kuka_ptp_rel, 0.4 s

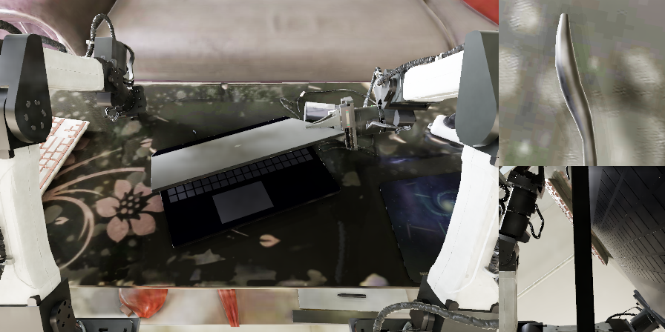R joints -3 122 78 -42 -74 36, 394 -142 95, 8 96 -27, -54 -19 -82, 6. L joints 0 129 89 -17 -6 -9, 546 304 15, 55 12 -83, 20 -98 -1, 8. Camera -81 -12 562, 62 1 -78, 0 -100 -1

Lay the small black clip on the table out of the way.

R: PTP_REL {A1 0.00, A2 0.06, A3 -0.05, A4 0.10, A5 0.00, A6 0.00}
R: GRIP(0.0)
L: PTP_REL {A1 0.02, A2 0.03, A3 -0.06, A4 0.12, A5 0.00, A6 0.02}
L: GRIP(0.0)
